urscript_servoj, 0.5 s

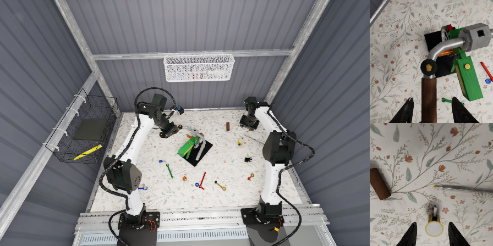R joints -1 127 116 -69 7 30, 476 -333 103, 19 -12 -98, -53 -85 0, 40. L joints -18 104 110 -72 19 35, 381 127 248, 28 -42 -86, -84 -55 0, 49. Camera -118 74 898, 64 -1 -77, -3 -100 -1
servoj([-0.0146, 2.2236, 2.0325, -1.1967, 0.1208, 0.5308]) # right
rq_move(146) # right
servoj([-0.3074, 1.8199, 1.9251, -1.2565, 0.3244, 0.6164]) # left
rq_move(120) # left

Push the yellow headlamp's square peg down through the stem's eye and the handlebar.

servoj([-0.0421, 2.3169, 2.1427, -1.3833, 0.0069, 0.5845]) # right
rq_move(172) # right
rq_move(119) # left
